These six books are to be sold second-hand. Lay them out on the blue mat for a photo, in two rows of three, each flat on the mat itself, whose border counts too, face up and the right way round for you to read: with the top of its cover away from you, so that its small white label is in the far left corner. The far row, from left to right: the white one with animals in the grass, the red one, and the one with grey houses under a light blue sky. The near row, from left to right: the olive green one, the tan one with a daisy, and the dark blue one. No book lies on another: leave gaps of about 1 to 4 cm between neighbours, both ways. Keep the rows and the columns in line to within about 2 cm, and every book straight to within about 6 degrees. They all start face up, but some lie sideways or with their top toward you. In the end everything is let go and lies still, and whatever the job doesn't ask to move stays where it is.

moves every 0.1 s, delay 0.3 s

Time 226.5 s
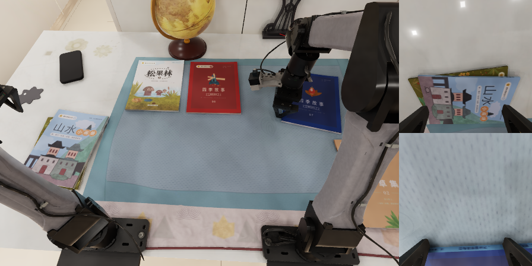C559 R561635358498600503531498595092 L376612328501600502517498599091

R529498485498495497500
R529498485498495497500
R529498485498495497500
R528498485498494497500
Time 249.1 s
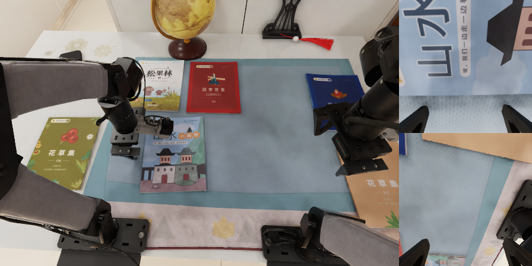C559 R565603300499600500514500401092 L452633326500600500500500400092

L502500500
L504500501
L506500503
L508499505
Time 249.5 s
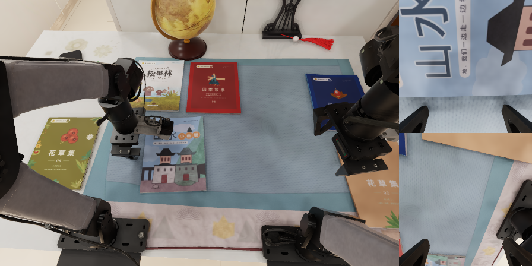C559 R565603300499600500514500401092 L452634326500600500500500400092

L510498505
L513498506
L514497505
L515497505
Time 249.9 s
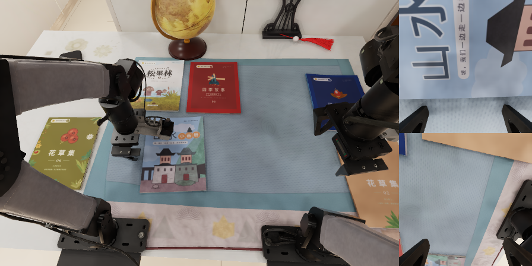C559 R565603300499600500514500401092 L452634326499600499499499400092

L516497505
L517497505
L521497505
L524497505
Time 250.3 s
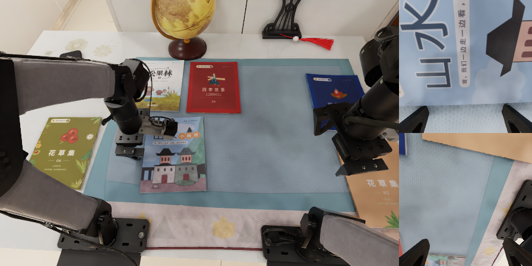C559 R565603300499600500514500401092 L455634326498600499499499400092

L530497505500499497500
L534497505500499497500
L538497505500499497500
L541497505500500497500
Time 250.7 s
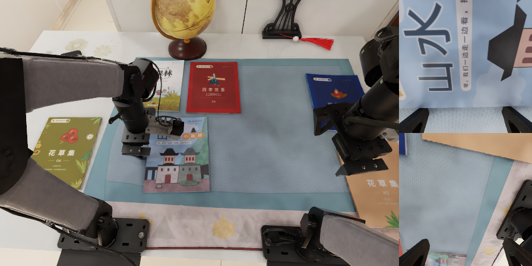C559 R565603300499600500514500401092 L459634326497600499498499400092

L541497505500500497500
L542497504500499497500
L542497504500500497500
L543497504500500497500
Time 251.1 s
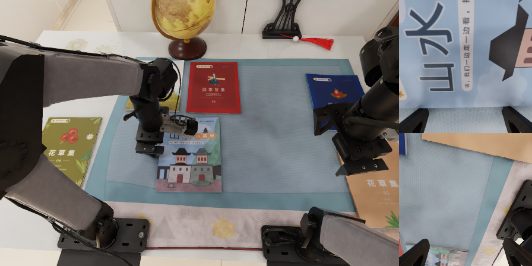C559 R565603300499600500514500401092 L469634327497600499494499400092

L543497503500501497500
L542497503500501497500
L542497502499502497500
L542497502499502497500
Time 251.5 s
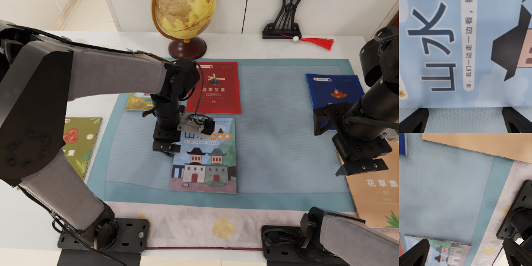C559 R565603300499600500514500401092 L479634328497600500491500400092

L543497501499503497500
L542497500499503498500
L541497499499504498500
L540497498499504498500
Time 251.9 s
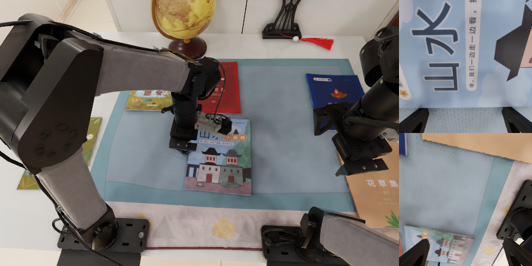C559 R565603300499600500514500401092 L491634329498600500485500401092

L539497497499504499500
L539497497499504499500
L539497497499505499500
L537497496499505499500
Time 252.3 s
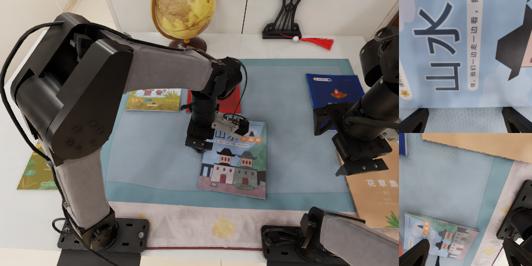C559 R565603300499600500514500401092 L502634330499600500478500402092

L527497496499503499500
L525498495499503499500
L523498495499503499500
L525498495499504499500
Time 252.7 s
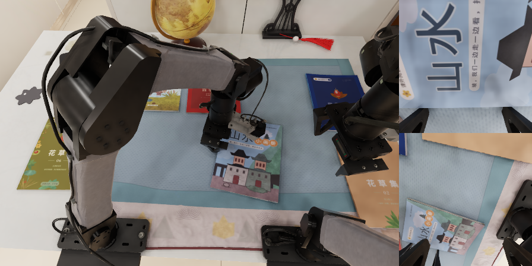C559 R565603300499600500514500401092 L512634330499600500472500404092

L521498495499503499500
L519498495499503500500
L517498495499503500500
L518498495500503500500
